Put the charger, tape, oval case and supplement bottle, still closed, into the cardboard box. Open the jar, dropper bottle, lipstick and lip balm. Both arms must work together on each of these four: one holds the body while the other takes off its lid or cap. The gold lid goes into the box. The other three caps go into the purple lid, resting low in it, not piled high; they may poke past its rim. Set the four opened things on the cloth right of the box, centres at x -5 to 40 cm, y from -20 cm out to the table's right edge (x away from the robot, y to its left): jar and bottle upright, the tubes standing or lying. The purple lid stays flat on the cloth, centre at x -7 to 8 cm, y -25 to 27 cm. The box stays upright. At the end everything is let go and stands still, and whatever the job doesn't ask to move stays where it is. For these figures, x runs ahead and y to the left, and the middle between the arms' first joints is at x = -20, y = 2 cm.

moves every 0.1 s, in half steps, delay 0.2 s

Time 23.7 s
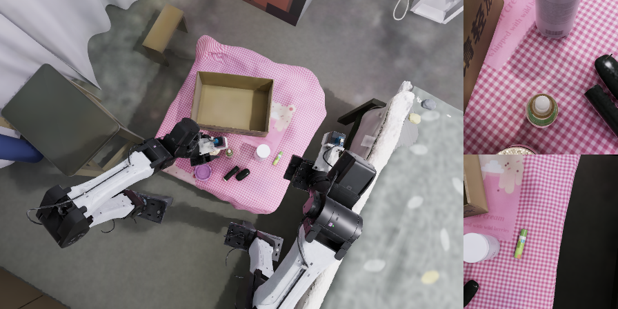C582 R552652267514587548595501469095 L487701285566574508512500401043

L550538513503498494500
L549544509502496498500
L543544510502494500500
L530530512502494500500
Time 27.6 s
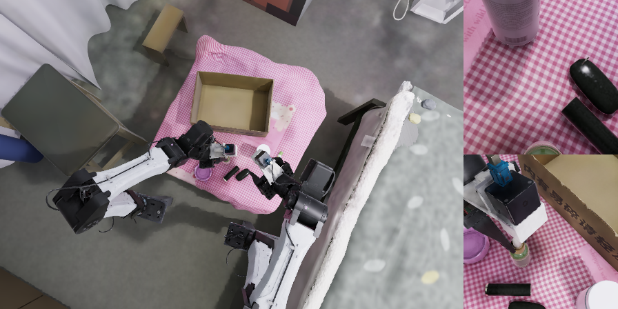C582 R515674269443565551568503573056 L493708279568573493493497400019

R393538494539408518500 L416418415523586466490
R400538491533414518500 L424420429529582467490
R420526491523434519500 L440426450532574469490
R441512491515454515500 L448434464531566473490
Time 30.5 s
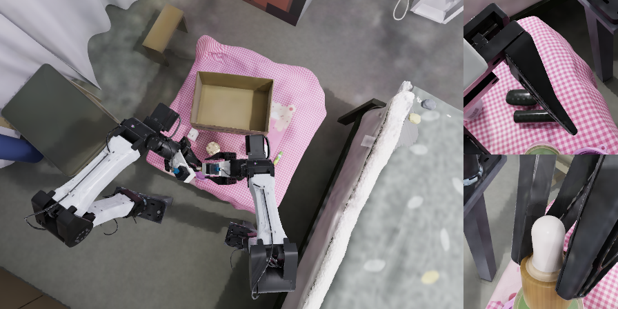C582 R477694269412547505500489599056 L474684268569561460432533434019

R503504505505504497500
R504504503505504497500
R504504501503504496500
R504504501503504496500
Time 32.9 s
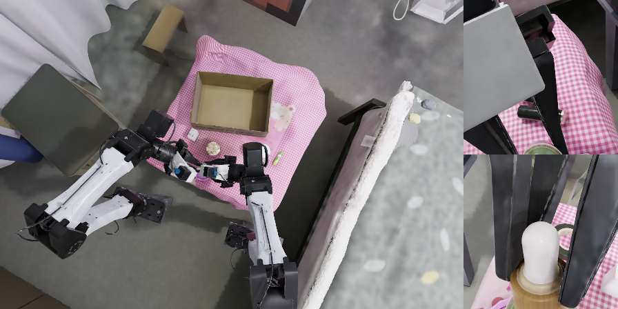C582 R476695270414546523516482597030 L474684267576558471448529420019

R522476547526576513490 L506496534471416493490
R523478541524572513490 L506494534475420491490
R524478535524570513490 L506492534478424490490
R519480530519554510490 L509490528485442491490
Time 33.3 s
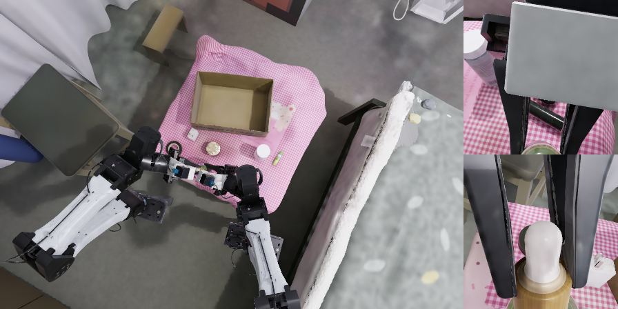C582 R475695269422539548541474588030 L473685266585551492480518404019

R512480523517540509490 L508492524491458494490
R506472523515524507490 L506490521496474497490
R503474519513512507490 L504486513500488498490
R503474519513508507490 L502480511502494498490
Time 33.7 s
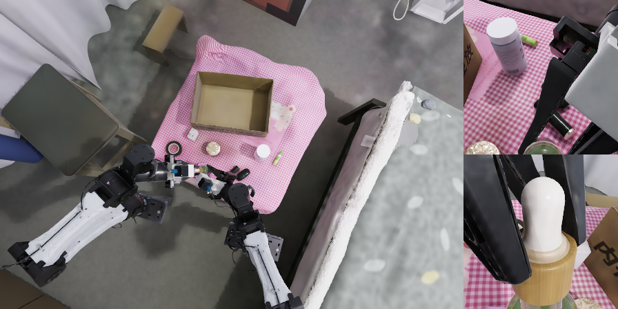C582 R476698268433536565558471576030 L473684266587549508503511401019

R501478516513504507490 L499472506
R501480516511504506490 L500464508505496497490
R503480519511504506490 L504454511509496496490
R501478516509504506490 L506458513509496494490
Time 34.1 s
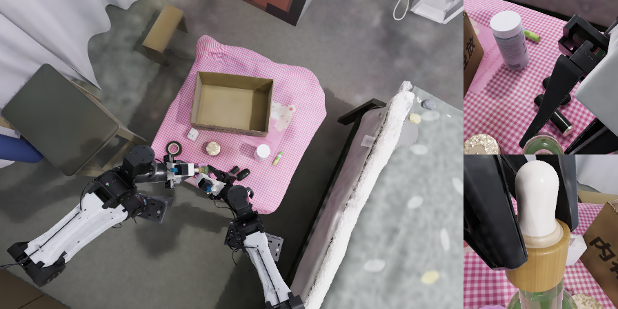C582 R477699269435536567560470574030 L472684266586551509506508400019

R499478514509504506490 L508468514509496494490
R499476514509504506490 L508474514507498495490
R499476514509504506490 L508476514507496495490
R501476514509504506490 L508476514507498495490
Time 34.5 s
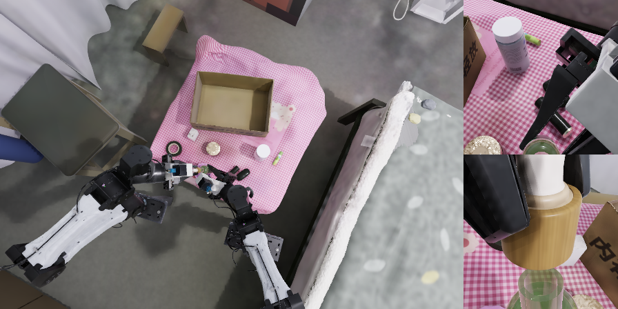C582 R477699269435536567560470574030 L472682266586550510506509401019

R502478513509502504490 L508474514507498495490
R500484510507502503490 L508476514507498495490
R500488508 L506482511507498495490
R501494504 L504492509
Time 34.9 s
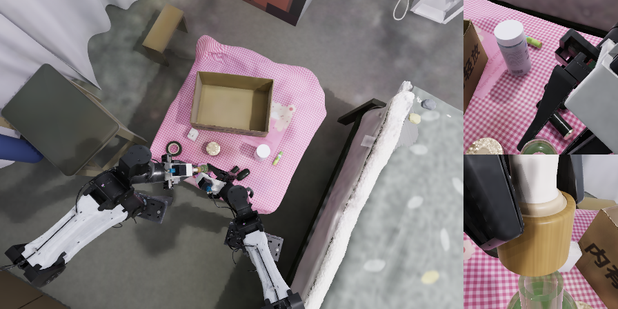C582 R476697270435533569561469573030 L472680266587549510506510401019

R502496502 L503496507
hold
hold
hold
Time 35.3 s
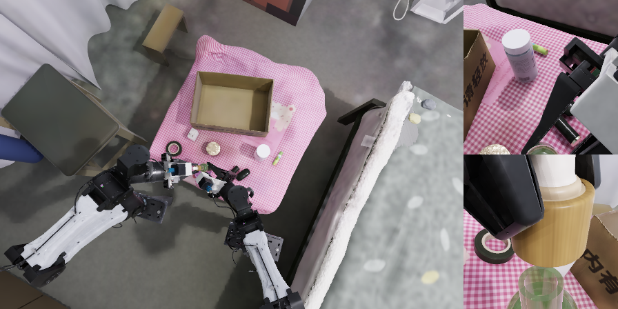C582 R477696271435531570562469572030 L473678267587547512507512401019

hold
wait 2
R508506487496492501490 L495518507497492514490
R517512475493484503490 L489536514495486526490
R554520463495482507490 L492566519490480541490
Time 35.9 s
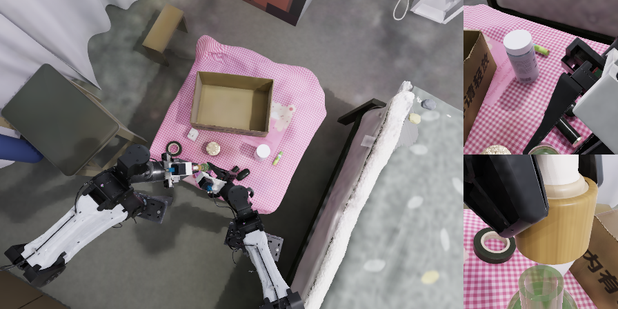C582 R477696271435531570562469572030 L473678268587547513508513401019

R580532452494480509490 L496594520482476552490
R608542453494486509490 L504622511476474551490
R612538454499484508490 L507638505475474544490
R614536464500486510490 L505634497480480531490
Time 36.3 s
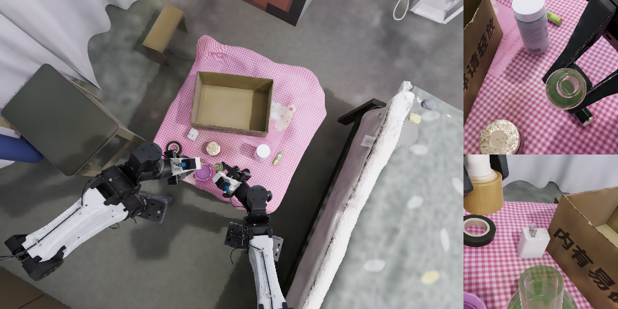C582 R492696271438528573567471568030 L474687271576563517514510401019

R615536475500488512490 L501628492484484521490
R615526497499488516490 L498598491490490512490
R614522509501490518490 L498568489495496507490
R607520524498490524490 L498536491
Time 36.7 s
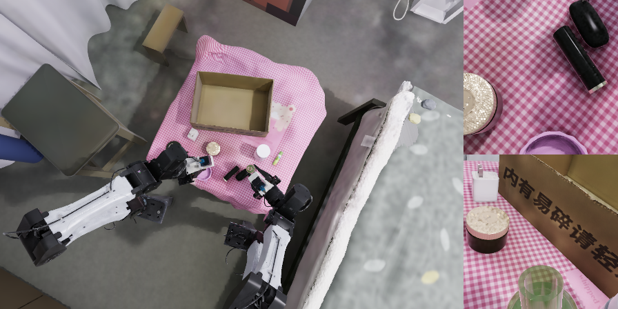C582 R519704270444531577574478563030 L474708271561578514521501402019

R602518531494494529490 L496522489498500502490
R593516548492492533490 L494518487
R591514560489494535490 L491520484495502505490
R573524556490494533490 L489522484495502507490
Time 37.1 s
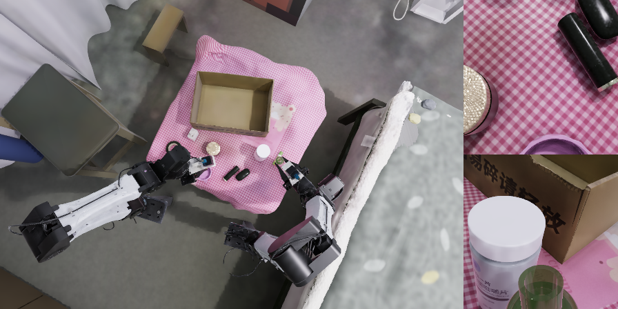C582 R545711279443532576576484563030 L475713271560578515523501403019

R555534545492496531490 L489522484495502507490
R521544520493498529490 L489522484495502507490
R499548506495498528490 L491520484495502505490
R481534494495500526490 L492514488
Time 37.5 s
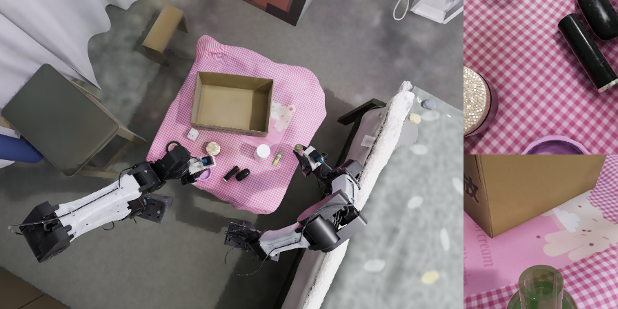C582 R562717290441532574575489565030 L475713271560579515522501403019

R481520492498500522490 L495508493
R481504494500500520490 L496502497
R481500492500500520490 L498502498
R479500492498500520490 L498502498
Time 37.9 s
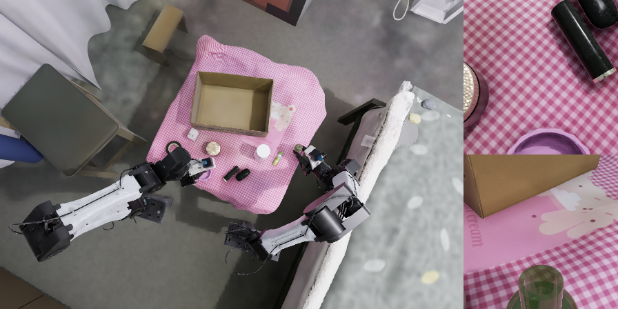C582 R563723291439531573575493565030 L474715270559580513522500402019

R481500492498500520490 L498502498
R481500492499500518490
R481500492499500518490
R481500492497500518490
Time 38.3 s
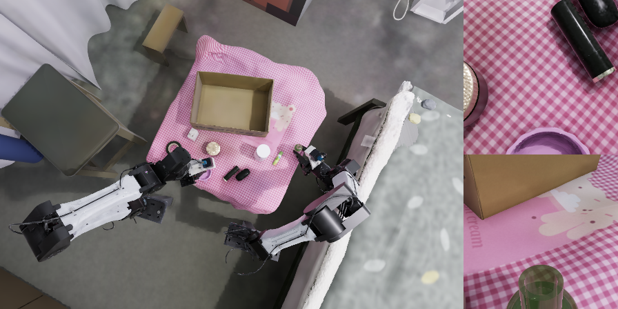C582 R563723291439530573575493565030 L474715270559580513522500402019

R483500491495500513490
R487498493496500509490
R491498494497500506490
R494498497
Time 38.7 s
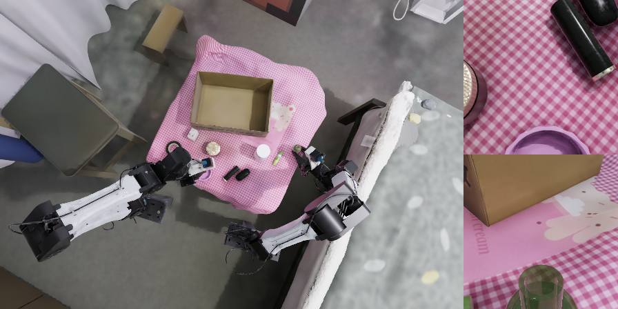C582 R562723291438527573576498565030 L474715270558580513522500402019

R496498499
hold
hold
hold
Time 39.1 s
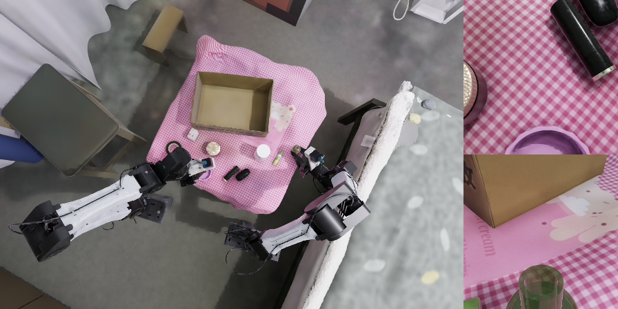C582 R561723290437526573576500565030 L474715270558580513522500402019

hold
R502500500500500498532 L504502501502500498490
R502498500500500498532 L509504504503500496490
R502498500500500498527 L511514506505500495490
L516520511508500491490
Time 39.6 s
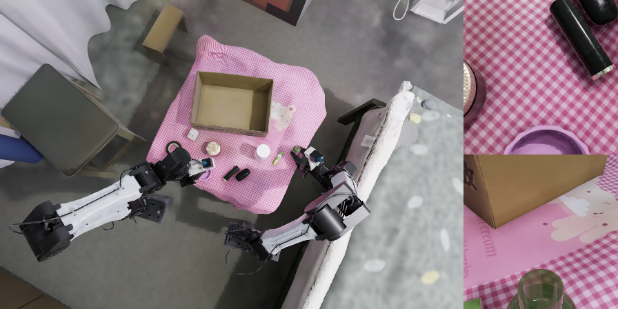C582 R561723290437526573576501565047 L474716269558580513522500402019

R498492500498500500500 L514528511508498491490
R496484497498500502500 L516528511508498491490
R497460495495500503500 L516524513507498493490
R497434495493500505500 L514520513507498493490
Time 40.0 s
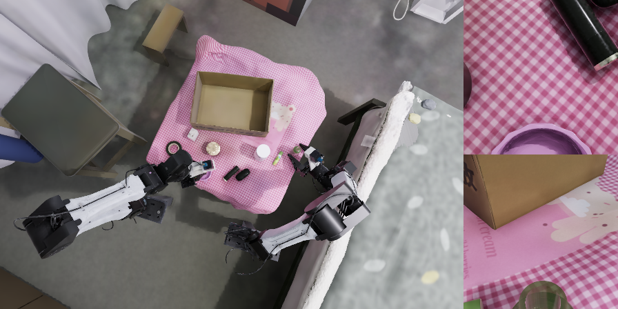C582 R561723290437526573576501565061 L473722268558581512521499402019

R500410498494500501500 L512514512507498495490
R506398503493500497500 L508510510505498497490
R509414506491502492500 L508500510505498497490
R509436504490502490500 L504500509
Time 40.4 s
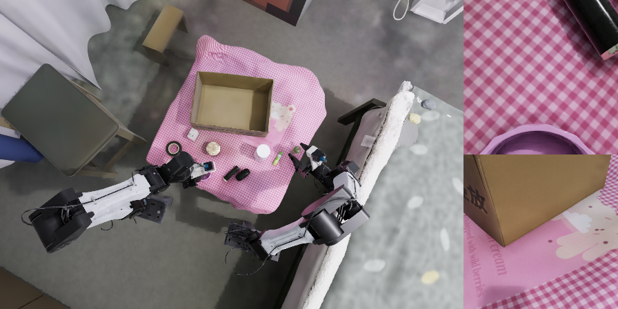C582 R560715289437526573576503565061 L474727268558581511521498402019

R506468501491502492500 L501500506
R506486501493500495500 L501500506
R506496501493500495511 L501500506
R506496501493498495511 L501500506
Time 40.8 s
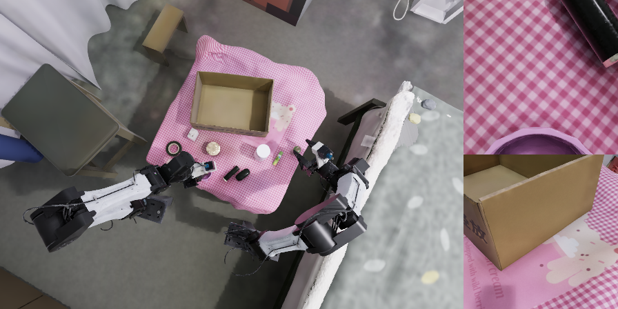C582 R561705290438527574577501564061 L474727268558580512521499402019

R506496501495498493507 L501500506
R506496501495498493500 L499500506
R502500500497500495500 L499500504
hold
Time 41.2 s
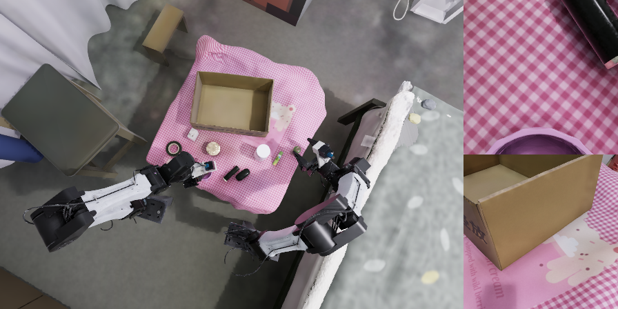C582 R562705290438529573577501564071 L475727268559580512521499402019

hold
hold
hold
hold
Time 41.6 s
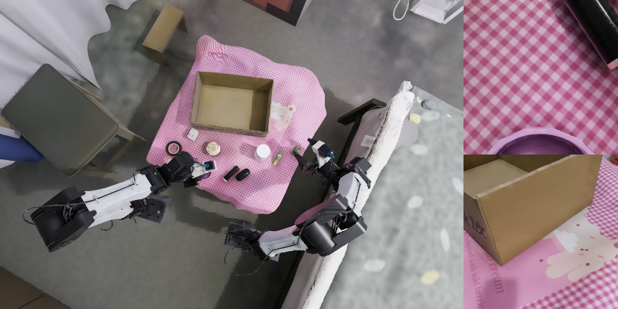C582 R562705290439531573577502564071 L475727269559580513522500402019

hold
hold
hold
hold
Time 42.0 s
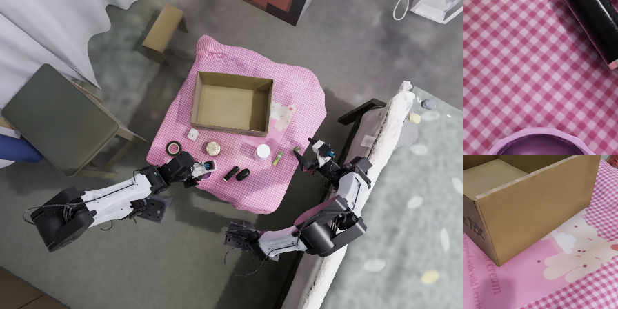C582 R562705290439531573577500564071 L475727269559580513522500402019

hold
hold
hold
hold
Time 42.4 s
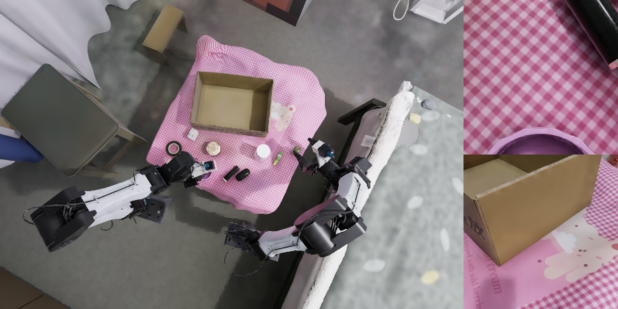C582 R562705290439531573577501564071 L475727269559580513522500402019

R495506495487504495500 L500500500500500500514
R487514492473508491500 L500500500500500500509
R463512479455514477500 L500500500500500500507
R449508470443520467500
R434502461435524457500 L495498495497500504500
R432498459432526453500 L489494492495500505500
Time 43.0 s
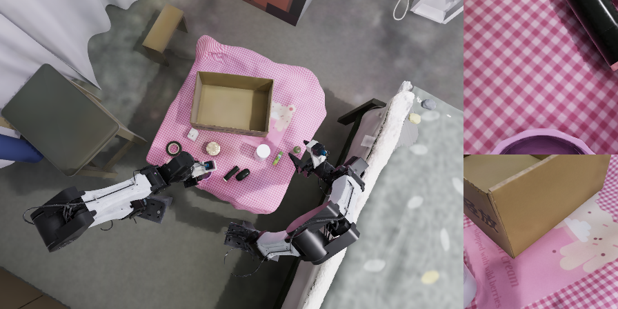C582 R556705287442543569578505562071 L475727269559580514522501402027

R432500459435526453500 L483476493494494509500
R431504455437524458500 L476458496494488511500
R448508464451520468500 L465434504496472509500
R464508473464514477500 L457416512499458506500
